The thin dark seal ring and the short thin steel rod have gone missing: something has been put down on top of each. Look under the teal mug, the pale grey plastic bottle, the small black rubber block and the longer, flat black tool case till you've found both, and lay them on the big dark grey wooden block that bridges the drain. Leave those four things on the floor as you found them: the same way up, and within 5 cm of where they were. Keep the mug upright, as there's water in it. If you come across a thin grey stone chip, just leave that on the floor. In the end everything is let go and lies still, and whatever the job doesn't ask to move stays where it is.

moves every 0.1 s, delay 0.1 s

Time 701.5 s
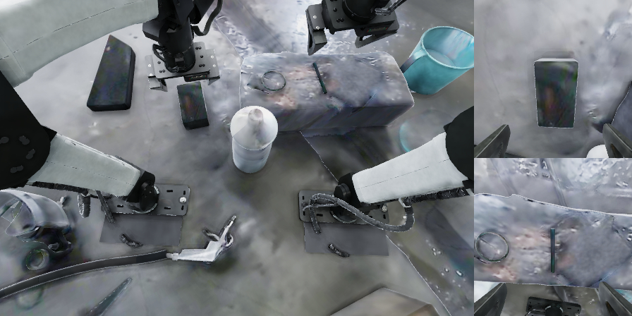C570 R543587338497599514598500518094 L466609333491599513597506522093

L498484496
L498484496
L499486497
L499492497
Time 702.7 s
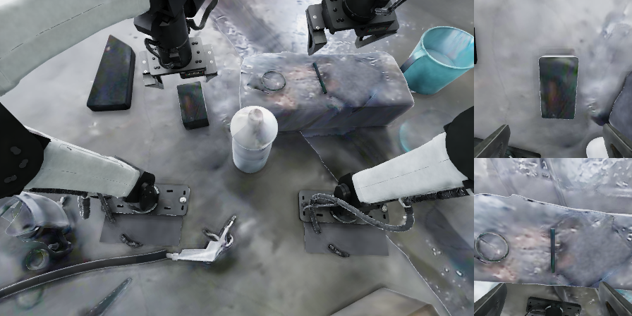C570 R543587338497599514598500518094 L465604331491599514597506522093

hold
hold
hold
hold
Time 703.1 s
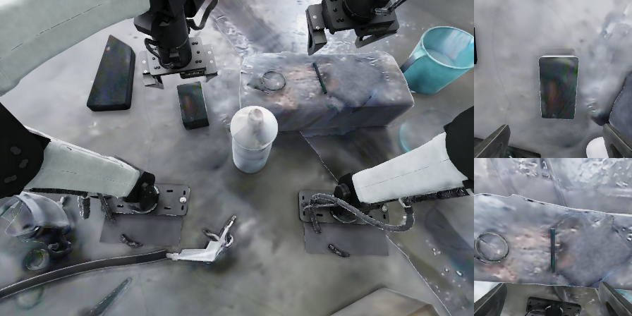C570 R543587338497599514598500518094 L465604331491599514597506522093

hold
hold
hold
hold
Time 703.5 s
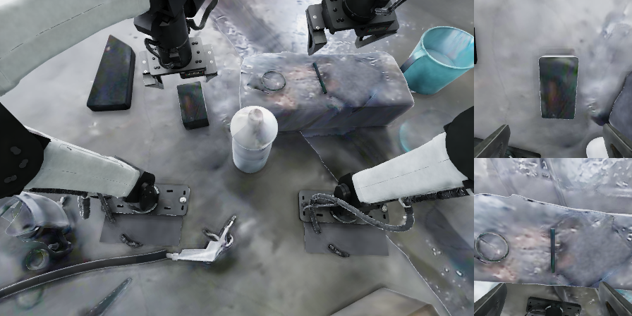C570 R543587338497599514598500518094 L465604331491599514597506522093

done
